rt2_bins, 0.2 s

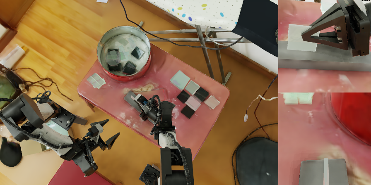R 256 -7 59, 13 91 -38, 99 -14 0, 3. L 90 17 98, 93 -32 -17, -28 -93 22, 78. Camera 112 -111 1038, 18 12 -98, 54 -84 0

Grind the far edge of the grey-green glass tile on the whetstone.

0 127 122 128 128 127 128 255 128 128 128 128 128 128 44
